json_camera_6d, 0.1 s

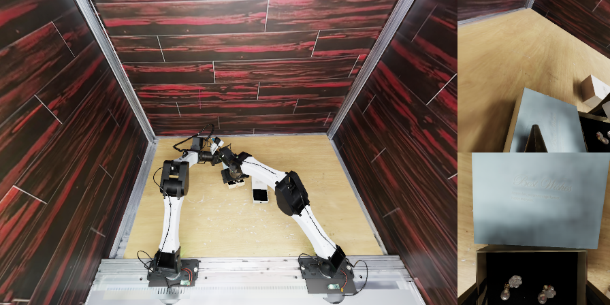R 29 132 1005, -5 36 93, 97 -22 14, 87. L -13 32 1059, 94 9 33, 27 41 -87, 0. Camera 892, -3 -63 -78
{"right": {"position": [0.029, 0.132, 1.005], "rotation": [-0.255, -0.905, 0.339, 0.966, -0.221, 0.135], "gripper": 0.087}, "left": {"position": [-0.013, 0.032, 1.059], "rotation": [0.213, -0.909, -0.359, 0.270, 0.408, -0.872], "gripper": 0.000}}

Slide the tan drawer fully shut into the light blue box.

{"right": {"position": [0.030, 0.131, 1.008], "rotation": [-0.247, -0.906, 0.344, 0.968, -0.216, 0.127], "gripper": 0.085}, "left": {"position": [-0.013, 0.049, 1.069], "rotation": [0.232, -0.926, -0.297, 0.289, 0.357, -0.888], "gripper": 0.000}}
